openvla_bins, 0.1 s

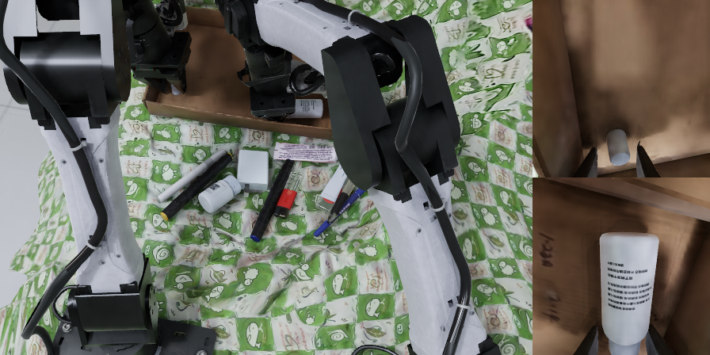R 16 -113 846, 11 35 93, 5 93 -35, 35. L -152 -149 858, 18 48 86, 97 6 -24, 28. Camera 713, 0 -50 -87

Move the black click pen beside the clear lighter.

128 128 128 128 128 128 99 128 128 128 128 128 128 79
